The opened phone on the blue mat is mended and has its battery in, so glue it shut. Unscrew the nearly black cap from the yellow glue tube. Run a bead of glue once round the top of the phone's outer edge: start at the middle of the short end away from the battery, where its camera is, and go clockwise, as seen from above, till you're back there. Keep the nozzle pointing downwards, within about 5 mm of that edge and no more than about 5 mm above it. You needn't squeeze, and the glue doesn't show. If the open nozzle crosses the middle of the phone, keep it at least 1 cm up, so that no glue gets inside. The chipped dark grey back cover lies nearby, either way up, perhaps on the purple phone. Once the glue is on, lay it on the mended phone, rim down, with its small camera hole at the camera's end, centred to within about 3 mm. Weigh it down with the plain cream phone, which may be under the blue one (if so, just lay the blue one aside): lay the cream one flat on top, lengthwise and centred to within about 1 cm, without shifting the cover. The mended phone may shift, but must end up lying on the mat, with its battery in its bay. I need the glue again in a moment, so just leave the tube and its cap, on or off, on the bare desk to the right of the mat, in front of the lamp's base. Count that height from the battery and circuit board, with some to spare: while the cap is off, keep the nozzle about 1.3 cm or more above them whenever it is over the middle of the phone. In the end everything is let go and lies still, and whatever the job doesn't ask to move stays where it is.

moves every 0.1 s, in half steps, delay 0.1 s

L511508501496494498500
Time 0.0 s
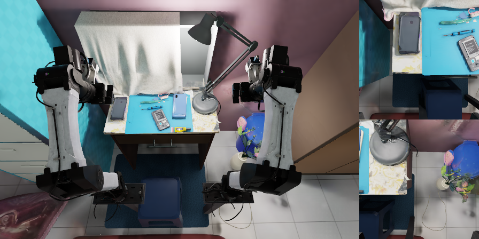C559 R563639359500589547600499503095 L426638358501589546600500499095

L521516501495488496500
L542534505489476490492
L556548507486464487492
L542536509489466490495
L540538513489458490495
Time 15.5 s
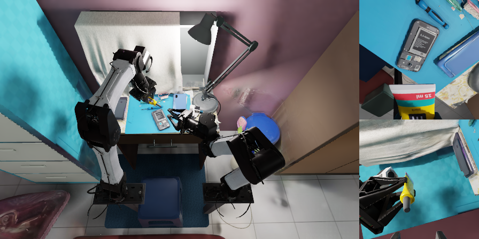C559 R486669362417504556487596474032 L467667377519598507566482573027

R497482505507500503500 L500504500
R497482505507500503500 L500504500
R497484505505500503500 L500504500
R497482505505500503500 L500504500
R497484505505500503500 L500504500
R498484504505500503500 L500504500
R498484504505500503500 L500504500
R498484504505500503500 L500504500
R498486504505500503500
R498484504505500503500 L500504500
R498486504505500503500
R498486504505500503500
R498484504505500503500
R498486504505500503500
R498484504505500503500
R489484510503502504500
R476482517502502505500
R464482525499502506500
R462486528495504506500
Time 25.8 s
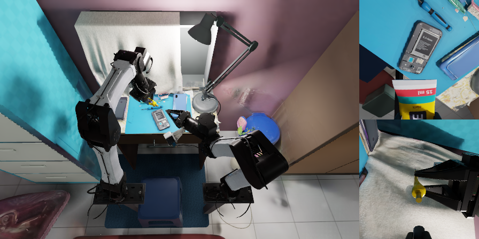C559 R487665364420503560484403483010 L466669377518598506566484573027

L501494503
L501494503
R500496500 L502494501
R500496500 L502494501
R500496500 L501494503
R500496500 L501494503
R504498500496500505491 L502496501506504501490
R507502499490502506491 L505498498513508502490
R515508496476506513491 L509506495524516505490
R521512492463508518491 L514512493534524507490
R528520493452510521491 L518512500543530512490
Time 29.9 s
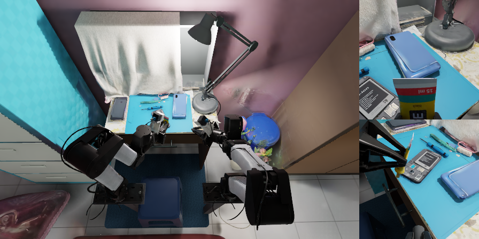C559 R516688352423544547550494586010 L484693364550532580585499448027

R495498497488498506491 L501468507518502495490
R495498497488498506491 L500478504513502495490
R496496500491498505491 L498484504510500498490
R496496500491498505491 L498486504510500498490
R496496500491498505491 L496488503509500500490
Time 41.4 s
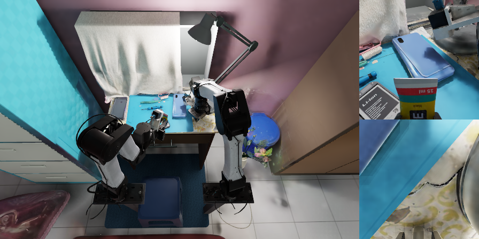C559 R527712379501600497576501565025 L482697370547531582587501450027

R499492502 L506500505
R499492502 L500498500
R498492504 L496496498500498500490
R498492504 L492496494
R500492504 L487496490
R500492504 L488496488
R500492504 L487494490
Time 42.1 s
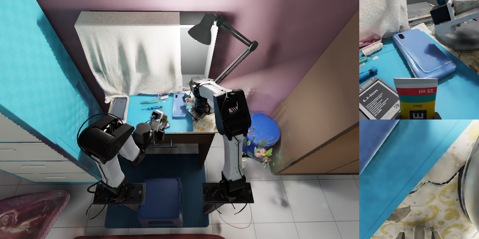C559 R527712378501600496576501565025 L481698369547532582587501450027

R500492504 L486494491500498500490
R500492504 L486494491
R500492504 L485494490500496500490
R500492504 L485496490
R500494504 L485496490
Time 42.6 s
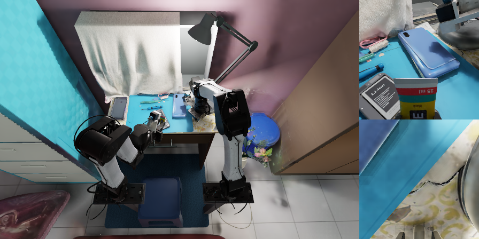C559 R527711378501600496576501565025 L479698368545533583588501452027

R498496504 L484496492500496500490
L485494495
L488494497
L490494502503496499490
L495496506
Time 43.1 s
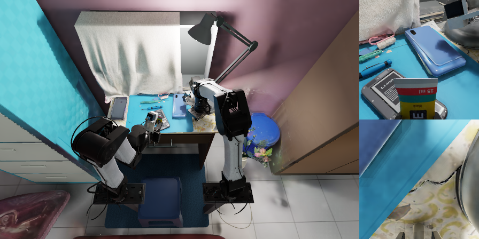C559 R527711379501600497576501565025 L476698368543533584589501454027

L497496512503496499490
L496496513
L496492518
L494492522503496499490
L494494522
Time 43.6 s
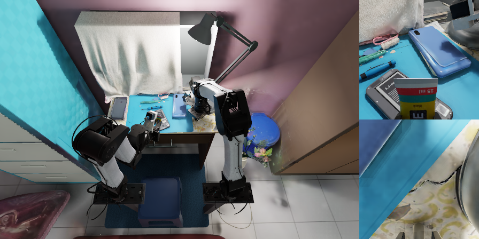C559 R527711379501600497576501565025 L474697369541532585590501456027

L497498521500496500490
L497500516
L499498517500496500490
L496500518
L493502519500496500490
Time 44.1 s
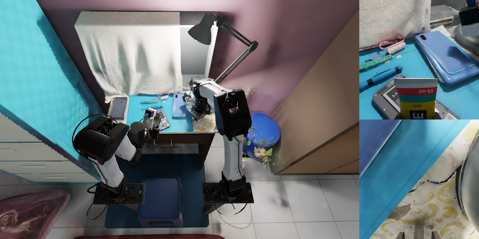C559 R527711379501600497576501565025 L473697372539532586591501458026

L492500521
L497500516500496500490
L499496517
L498498519500496500490
L495500520
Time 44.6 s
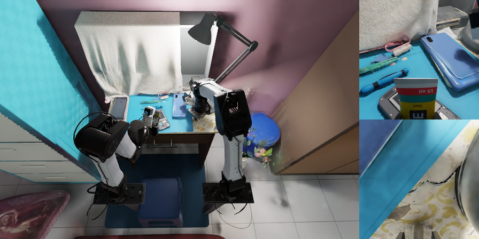C559 R527711379501600497576501565025 L472697375537531587592501461026

L492502521500496500490
L494502517
L497500516500498500490
L496496518503496499490
L495498520
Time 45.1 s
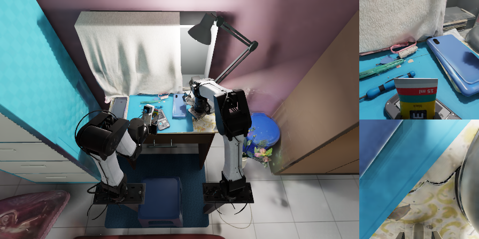C559 R527711379501600497576501565025 L470697378535531588593501463026

L494500522
L495492520
L495492520503496499490
L498494519
L497496521503496499490
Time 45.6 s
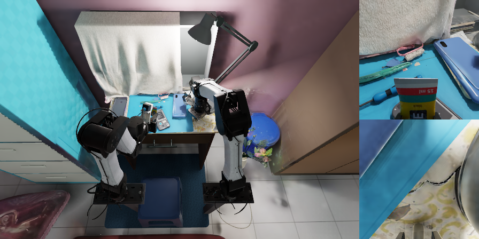C559 R527711379501600497576501565025 L469697381533531589594501465026

L494500522
L496500518
L496494518503496499490
L495492520
L494494522
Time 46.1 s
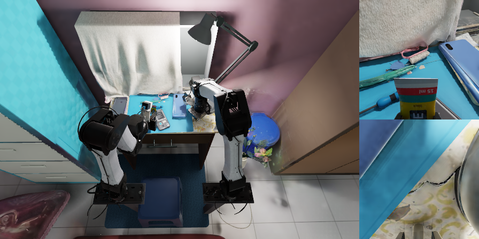C559 R527711379501600497576501565025 L468697384531530590594501467026

L491496523503496499490
L497500516
L497500516
L496496518503498499490
L494494522503496499490
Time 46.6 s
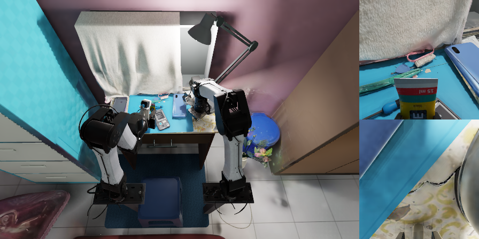C559 R527711379501600497576501565025 L466697386529530591595501469026

L496496522
L498494519
L495498520503498499490
L496500518503496499490
L495502520
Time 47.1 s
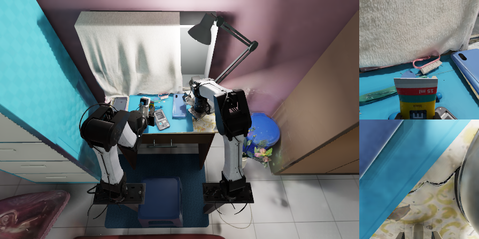C559 R527711379501600497576501565025 L465697389527529592596501471026

L494494522
L493492519
L498492519
L501494521503498499490
L503496517
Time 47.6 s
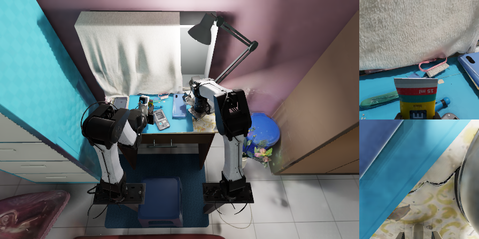C559 R527711379501600497576501565025 L463697392526528593596501473026

L507500512
L514502509500502500490
L520502509500504500490
L523502509
L522500506
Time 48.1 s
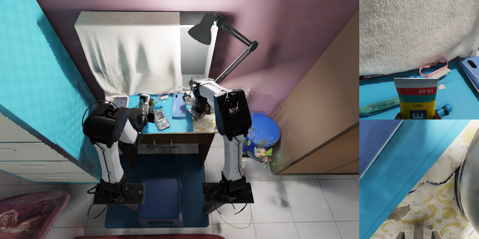C559 R527711379501600497576501565025 L464697394526527593596501473026

L523500507500506500490
L523502509
L524502509500506500490
L527502508500506500490
L528502507500506500490
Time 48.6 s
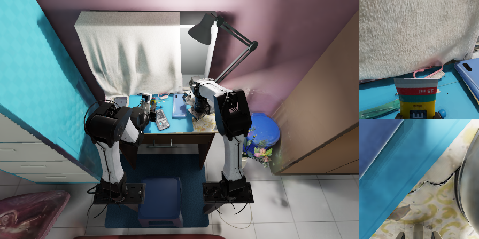C559 R527711379501600497576501565025 L466696395527526593596501471026

L527502508500506500490
L527502508501506498490
L529502509501506498490
L530502508501506498490
L530498508503506499490
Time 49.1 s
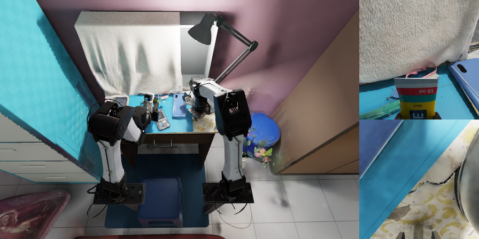C559 R527711379501600497576501565025 L469697397529526592595501469026

L529496509503506499490
L526496510503506499490
L528494511503506499490
L529496509503506499490
L530498508503506499490
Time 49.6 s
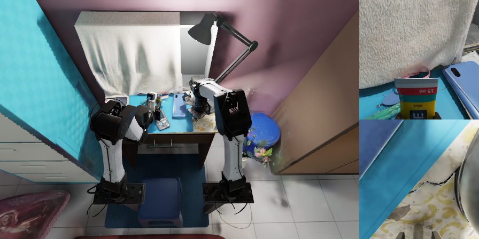C559 R527711379501600497576501565025 L473697398532525592594501467026

L529500505501506498490
L530498503503506499490
L525496503
L521496497501506498490
L518494491
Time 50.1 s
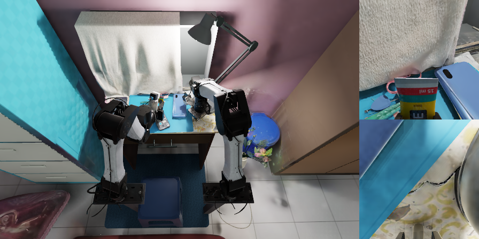C559 R527711379501600497576501565025 L476697398534524591593501464026

L518492486
L516492485
L516492481500506500490
L514490480
L516490476
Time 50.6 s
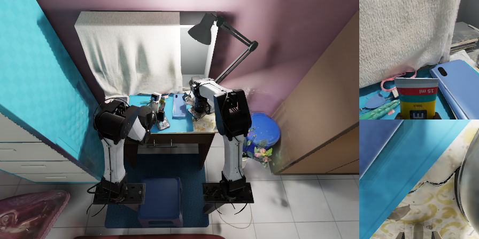C559 R527711379501600497576501565025 L478698397536525590593501463026

L517490475500506500490
L514490480
L514490480
L517490479500506500490
L518490476500506500490
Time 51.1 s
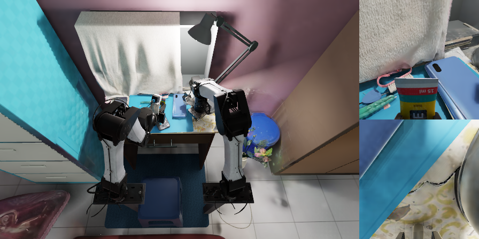C559 R527711379501600497576501565025 L479698395537525590592501462026

L518490476498508499490
L514490480
L514490480
L516492476500506500490
L519492474498506499490
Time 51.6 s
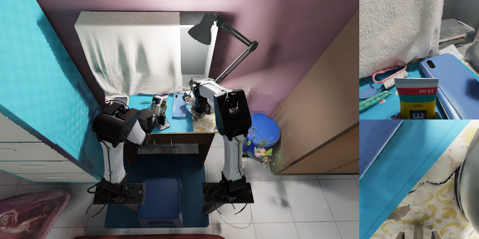C559 R527711379501600497576501565025 L480698392538526589592502460026

L517492475498506499490
L514490480
L513490482500506500490
L515492478500506500490
L516492476500506500490
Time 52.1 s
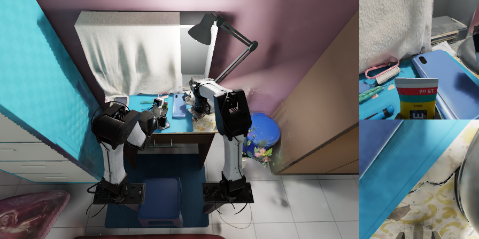C559 R527711379501600497576501565025 L482698389540527587591502458026

L515492474498506499490
L512490479
L512492479500506500490
L515492478500506500490
L516492476500506500490
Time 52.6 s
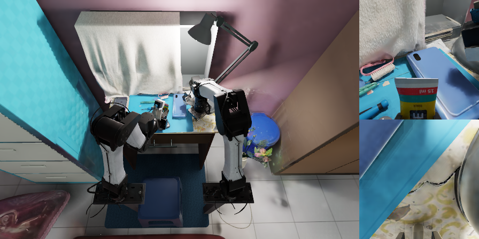C559 R527711379501600497576501565025 L483698386542528586590502456026

L517494473498508499490
L515492478498506499490
L512492479
L515492478500506500490
L514492476500506500490
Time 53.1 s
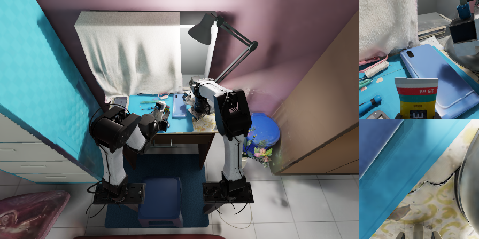C559 R527711379501600497576501565025 L484698383544528585589502454026

L514492476500508500490
L512492479500506500490
L515492478500506500490
L516492476500508500490
L517492475498508499490
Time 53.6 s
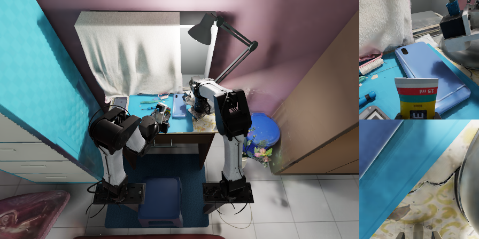C559 R527711379501600497576501565025 L486698380546529584588502452026

L515492474498508499490
L515492478500506500490
L515492478500508500490
L515492478500508500490
L517492475500508500490
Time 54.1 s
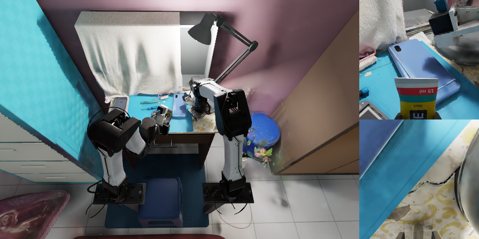C559 R527711379501600497576501565025 L487698377548530583586502450026

L517492473500508500490
L515492478501508498490
L510492478500506500490
L509492477
L509492477
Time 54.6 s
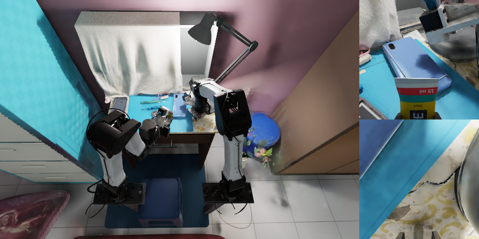C559 R527711379501600497576501565025 L488698374549530582585502448026

L503494484
L494494490501500498490
L489492490
L489492490500500500490
L486492491498498499490
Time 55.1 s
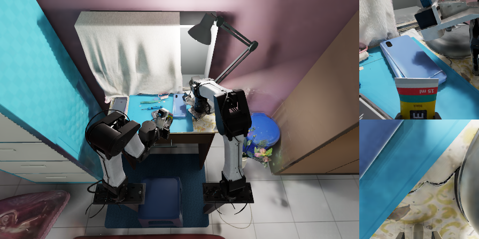C559 R527711379501600497576501565025 L488698372550531581585502447026

L485494490
L485494489498498499490
L484496488
L485494489500498500490
L483494490
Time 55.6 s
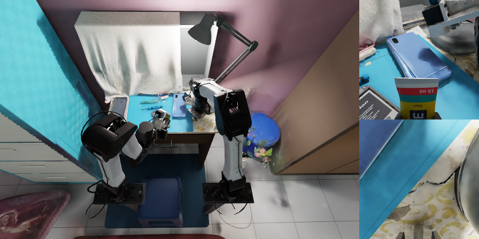C559 R527711379501600497576501565025 L485698371548532582586502449026

L485494490500498500490
L483494490
L484494488500498500490
L492488494501498498490
L498484499504500497490
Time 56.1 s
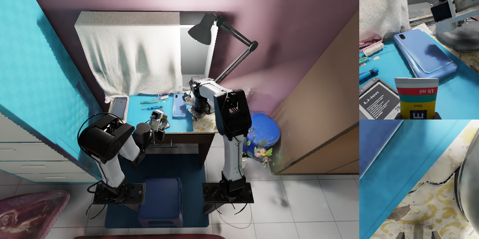C559 R527711379501600497576501565025 L482698370546532583587501451026

L505480504506500496490
L505478507506500496490
L506472510507500495490
L509468513509500495490
L510464516510500494490
L512462517510502494490
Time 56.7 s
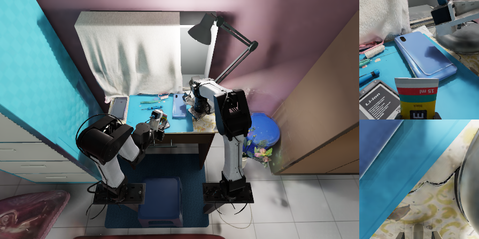C559 R527711379501600497576501565025 L482696370546531583587501451026

L511464514510502494490
L511466514510500494490
L508472511507500495490
L506474510507500495490
L507476508506502496490
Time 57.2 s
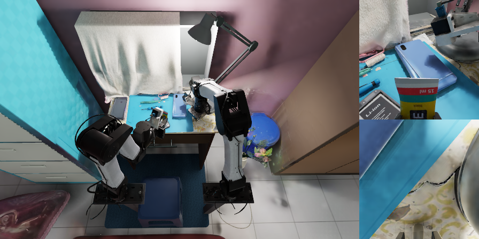C559 R527711379501600497576501565025 L482694372547528584587502451026

L506476505506502496490
L505476507506500496490
L505478507506500496490
L505478507506500496490
L506478505506500496490
L506478505506502496490
L506478505506502496490
L506478505506502496490
L506478505506500496490
L505478507506500496490
L505480504506500496490
L505480504504500495490
L505482504
L505482504
L505484504
L505484504
L505484504
L505484504
L504488502
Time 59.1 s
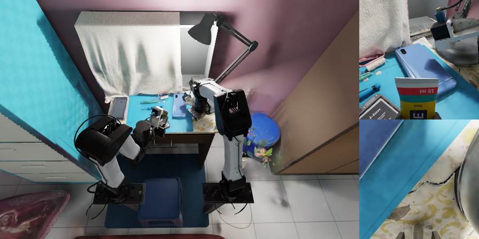C559 R527711379501600497576501565025 L483692372547526584587502451026

L503494499
hold
hold
hold
R500488500 L504484497499502502490
R500476500 L505466498
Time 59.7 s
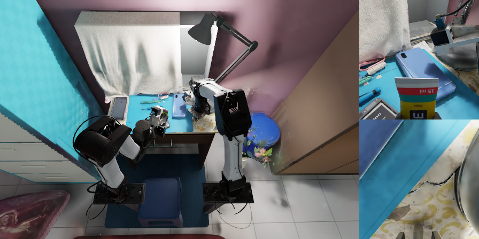C559 R527711379501600497576501565025 L483691373547525585587501451026

R500450500 L516456499492508512490
R501426498 L525466499485514522490
R514414489501498503500 L536502495473520538490
R526408479503496504500 L543540485462524548490
R548424461505490509500 L541566480457526553490
